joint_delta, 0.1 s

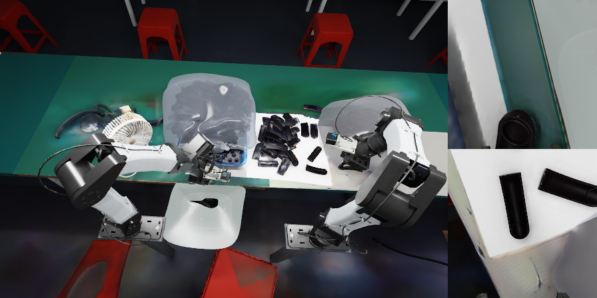R joints -28 87 65 -70 -13 -98, 239 -395 116, 9 20 -97, 94 -35 1, 48. L joints -46 90 39 -15 10 59, 201 60 20, 15 -42 -90, -94 23 -27, 41. Camera -154 9 842, 50 1 -87, 5 -100 2

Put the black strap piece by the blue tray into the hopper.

R522514470528511451499 L493514510508481485499
